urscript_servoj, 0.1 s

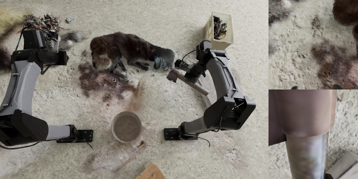R joints -7 94 81 -74 1 -59, 303 -348 144, 4 -2 -100, 79 -62 4, 27. L joints 8 87 82 -49 7 10, 394 349 219, 57 -3 -82, -6 -100 -1, 44. Camera -8 1 818, 34 -4 -94, -2 -100 4
servoj([-0.1265, 1.6411, 1.4198, -1.2923, 0.0244, -1.0336]) # right
rq_move(181) # right
servoj([0.1351, 1.5251, 1.4238, -0.8635, 0.1139, 0.1662]) # left
rq_move(134) # left

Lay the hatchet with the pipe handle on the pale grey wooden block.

servoj([-0.2677, 1.6297, 1.4030, -1.2884, 0.0138, -1.0823]) # right
rq_move(255) # right
servoj([0.1196, 1.5813, 1.3909, -0.7330, 0.1535, 0.1736]) # left
rq_move(133) # left
